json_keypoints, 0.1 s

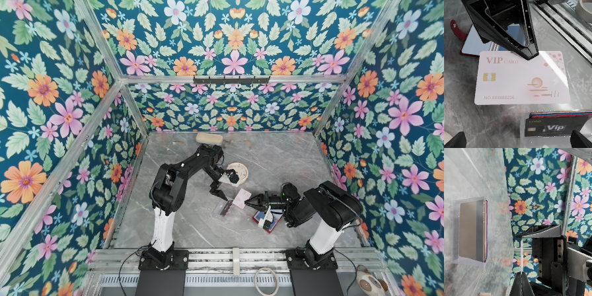R 203 -51 121, 4 100 -8, 6 8 100, 0. L 263 22 119, -43 -62 -65, -83 56 2, 94. Camera -110 62 911, 62 0 -78, 0 -100 0
{"right": {"points": [198.8, -170.9, 131.1, 202.6, -52.1, 111.3, 203.8, -50.5, 131.5]}, "left": {"points": [315.4, 96.9, 197.1, 216.0, 54.3, 119.9, 310.8, -9.3, 117.4]}}

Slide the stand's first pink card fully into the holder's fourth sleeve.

{"right": {"points": [198.9, -170.6, 131.3, 202.8, -51.9, 111.7, 204.0, -50.3, 131.6]}, "left": {"points": [311.2, 95.0, 199.9, 212.5, 51.5, 121.8, 308.7, -11.6, 120.3]}}
